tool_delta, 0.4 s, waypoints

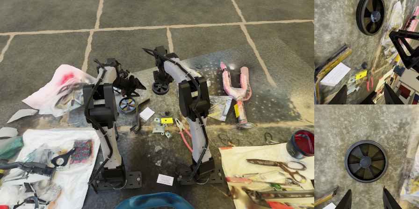R 27 798 667, -5 95 32, 98 -1 18, 41. L -85 776 584, 72 68 13, 64 -73 24, 50. Camera 897, 0 84 54, 100 0 0

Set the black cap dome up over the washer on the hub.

done
